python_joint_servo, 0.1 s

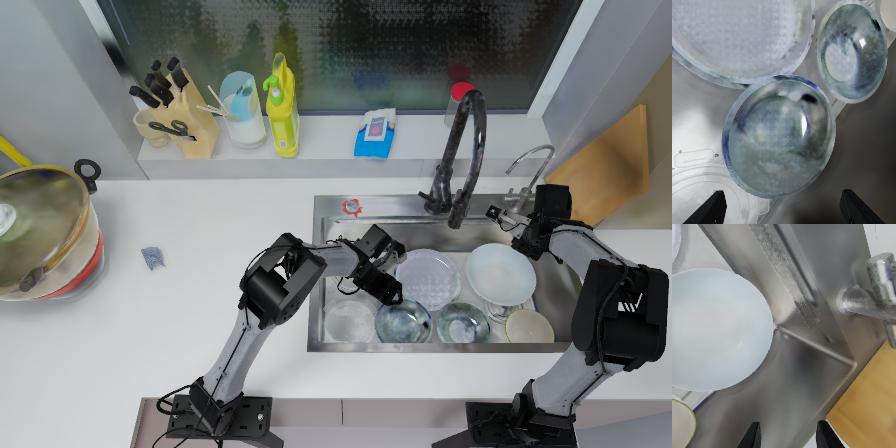R joints -8 103 63 -20 8 -67, 418 -392 277, 47 -21 -86, 70 -50 51, 34. L joints -41 135 82 -19 26 -5, 308 -60 154, -7 -52 -85, -63 -63 44, 69. Camera -104 49 1167, 52 3 -85, 3 -100 -2
right.servo_j([-0.138, 1.790, 1.096, -0.353, 0.142, -1.168])
right.gripper.move(0.034)
left.servo_j([-0.721, 2.349, 1.436, -0.327, 0.458, -0.094])
left.gripper.move(0.069)

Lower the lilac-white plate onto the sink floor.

left.servo_j([-0.756, 2.159, 1.443, -0.485, 0.384, -0.149])
left.gripper.move(0.070)
